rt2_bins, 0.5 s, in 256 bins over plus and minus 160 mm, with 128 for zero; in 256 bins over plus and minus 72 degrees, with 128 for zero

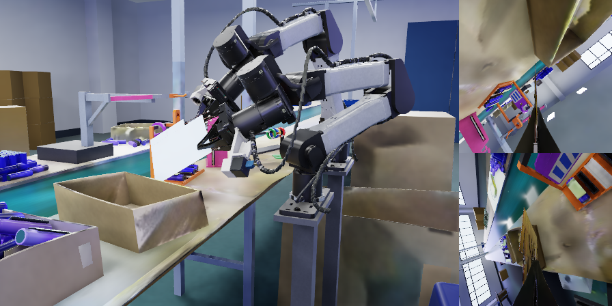R 254 233 171, 50 50 -70, -37 -61 -70, 1. L 203 308 129, 87 12 -47, 23 75 62, 1. Camera -165 1025 258, 39 -90 -18, -92 -39 0

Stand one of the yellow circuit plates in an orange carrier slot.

0 144 101 145 109 111 137 255 128 128 128 128 128 128 255
